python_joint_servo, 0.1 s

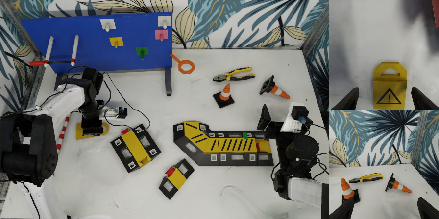R joints -8 82 12 66 -3 1, 366 -343 160, 99 -7 -8, -8 -100 -2, 91. L joints -8 117 82 -54 -3 76, 380 264 32, 3 6 -100, -99 -11 -3, 76. Camera -10 -2 861, 48 2 -88, 1 -100 -2
right.servo_j([-0.131, 1.439, 0.218, 1.157, -0.046, 0.019])
right.gripper.move(0.091)
left.servo_j([-0.139, 2.041, 1.439, -0.937, -0.057, 1.319])
left.gripper.move(0.076)

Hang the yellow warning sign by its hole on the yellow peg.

left.servo_j([-0.134, 2.055, 1.404, -0.904, -0.054, 1.323])
left.gripper.move(0.075)
